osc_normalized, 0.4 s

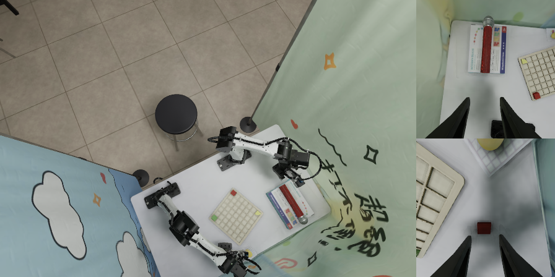R 404 -56 32, 1 0 -100, 87 -49 1, 45. L 206 378 198, 48 3 -88, 8 -100 1, 50. Camera 133 -10 1358, -22 11 -97, 46 89 0

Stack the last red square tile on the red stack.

[0.002, 0.000, 0.005, 0.000, 0.000, 0.000, 0.01, 0.000, 0.000, 0.000, 0.000, 0.000, 0.000, -0.06]
